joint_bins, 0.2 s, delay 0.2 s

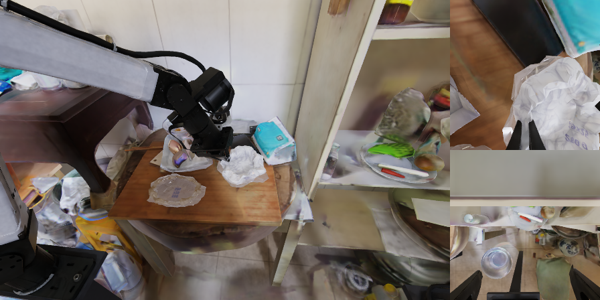R joints -13 78 100 -85 -5 -11, 277 -446 308, 47 0 -88, 0 -100 0, 92. L joints -49 108 77 -33 2 -38, 291 60 76, 26 -35 -90, -23 -93 29, 6. Camera -90 -5 418, 76 13 -63, 12 -99 -6

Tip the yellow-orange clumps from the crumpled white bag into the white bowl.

128 128 128 128 128 128 255 128 129 125 133 128 127 0
